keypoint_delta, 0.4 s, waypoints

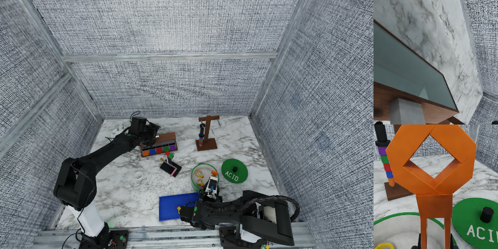R 117 725 272, 30 14 94, 95 -2 -30, 27. L -183 700 537, 35 67 65, 36 -74 57, 86. Camera 846, -1 76 66, 100 1 0

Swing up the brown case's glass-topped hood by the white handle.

R500505500505503498497504501 L502499531503507499494508490
